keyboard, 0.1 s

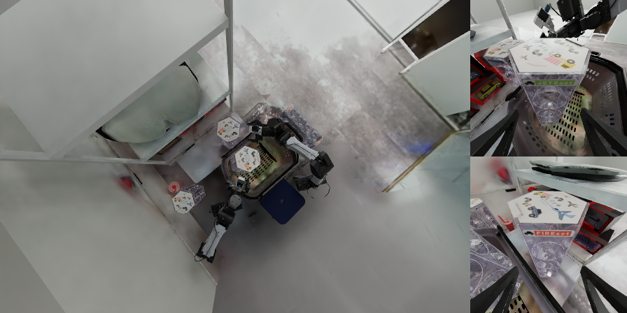R 76 1099 213, -91 40 7, 7 -1 100, 94. L 26 1041 -64, 28 44 85, 94 6 -33, 94. Camera 1449, 0 100 5, 100 0 0

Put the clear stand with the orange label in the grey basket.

R> a4 f3 w1
